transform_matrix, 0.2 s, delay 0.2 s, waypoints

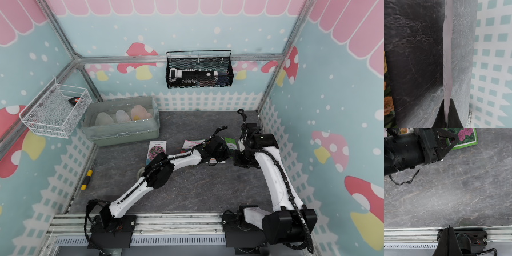R 211 -285 198, 13 6 -99, -11 -99 -8, 0. L 350 -300 39, 21 -82 -53, 2 -53 85, 2. Camera -119 -58 889, 62 -1 -78, -1 -100 0
right matrix: 0.984 -0.114 0.134 0.211 -0.123 -0.990 0.063 -0.285 0.126 -0.079 -0.989 0.198; gripper: 0.000
left matrix: 0.977 0.020 0.211 0.350 0.189 -0.534 -0.824 -0.300 0.097 0.845 -0.526 0.039; gripper: 0.002

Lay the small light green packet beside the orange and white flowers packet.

right matrix: 0.984 -0.112 0.137 0.211 -0.121 -0.991 0.059 -0.285 0.129 -0.075 -0.989 0.197
left matrix: 0.976 0.026 0.216 0.353 0.197 -0.529 -0.825 -0.299 0.093 0.848 -0.522 0.036; gripper: 0.000
